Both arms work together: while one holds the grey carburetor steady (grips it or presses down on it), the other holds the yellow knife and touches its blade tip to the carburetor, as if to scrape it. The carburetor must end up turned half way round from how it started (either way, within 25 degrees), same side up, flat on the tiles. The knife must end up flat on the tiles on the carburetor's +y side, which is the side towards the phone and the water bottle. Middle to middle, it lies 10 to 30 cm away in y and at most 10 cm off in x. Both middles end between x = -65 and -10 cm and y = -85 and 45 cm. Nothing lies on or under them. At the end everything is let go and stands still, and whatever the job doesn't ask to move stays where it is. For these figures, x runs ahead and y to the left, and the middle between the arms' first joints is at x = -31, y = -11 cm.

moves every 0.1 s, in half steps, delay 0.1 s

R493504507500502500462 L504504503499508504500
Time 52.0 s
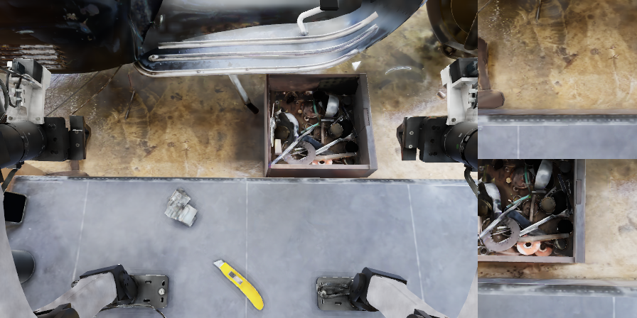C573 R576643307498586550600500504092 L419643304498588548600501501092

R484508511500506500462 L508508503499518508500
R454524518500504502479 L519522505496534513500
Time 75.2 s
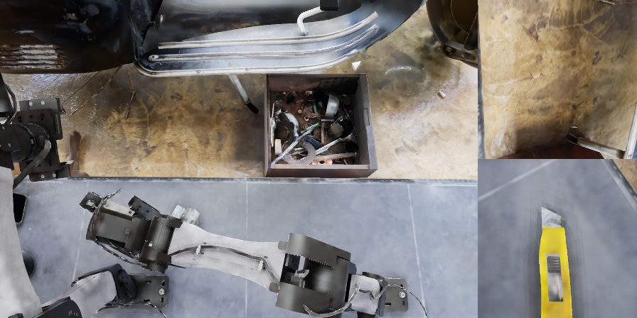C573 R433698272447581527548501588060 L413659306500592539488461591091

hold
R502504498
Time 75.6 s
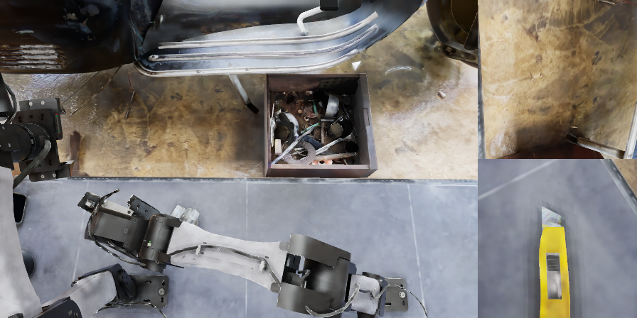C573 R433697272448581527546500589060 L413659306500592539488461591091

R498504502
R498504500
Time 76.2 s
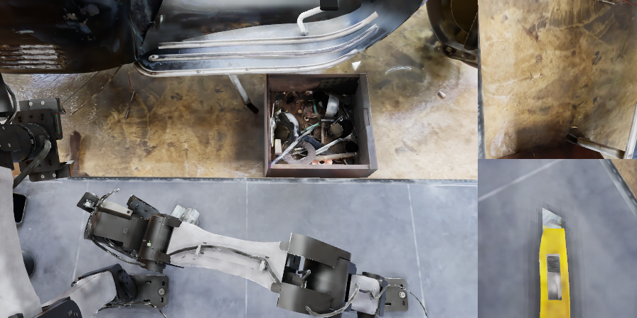C573 R433697272448581527546500589060 L413659306500592539488461591091

R500504500
R500504500
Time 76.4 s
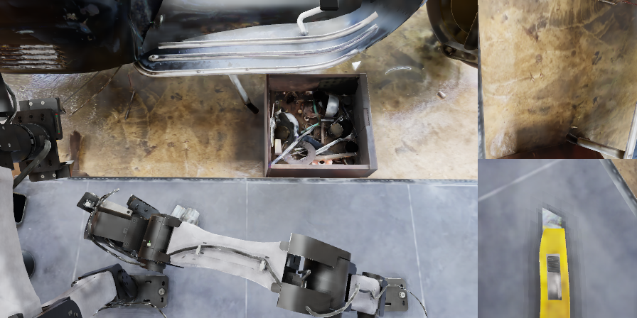C573 R433697272448581527546500589060 L413659306500592539488461591091

R500504500
R500504500
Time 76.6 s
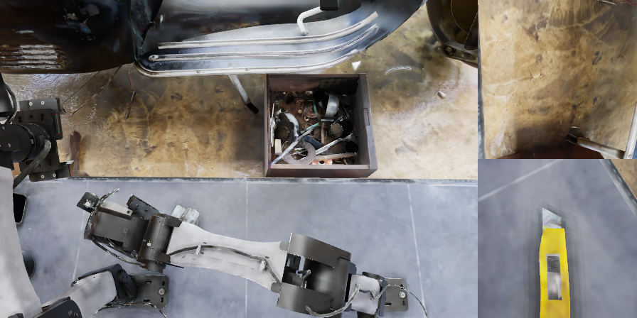C573 R433697272448581527546500589060 L413659306500592539488461591091

R500504500
R500504500
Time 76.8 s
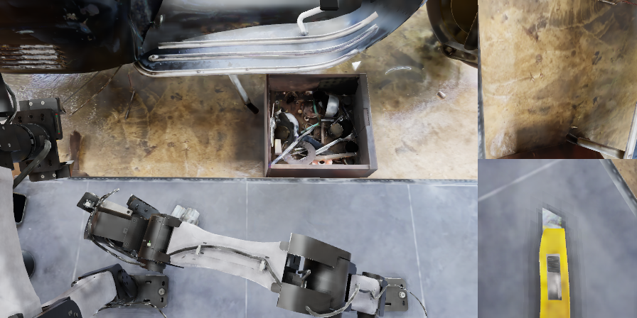C573 R433697272448581527546500589060 L413659306500592540488461591091

R500504500
R500504500
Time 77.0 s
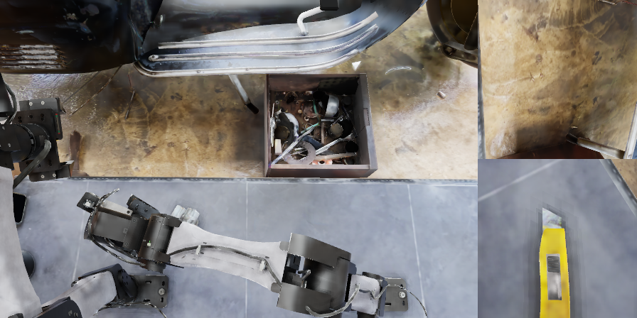C573 R433697272448581527546500589060 L413659306500592540488461591091

R500504500
done
